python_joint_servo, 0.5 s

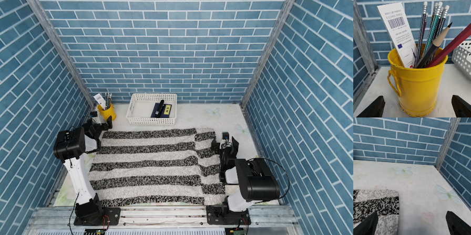R joints -1 88 11 69 8 -7, 363 -331 108, 97 -15 -17, -13 -98 14, 92. L joints 17 133 61 67 19 2, 555 422 72, 100 -3 -8, -3 -100 0, 92. Camera -125 -60 871, 65 0 -76, 0 -100 0
right.servo_j([-0.011, 1.544, 0.183, 1.197, 0.147, -0.121])
right.gripper.move(0.092)
left.servo_j([0.303, 2.327, 1.060, 1.175, 0.335, 0.031])
left.gripper.move(0.092)

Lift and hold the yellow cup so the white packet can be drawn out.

left.servo_j([0.274, 2.453, 1.248, 1.090, 0.307, 0.028])
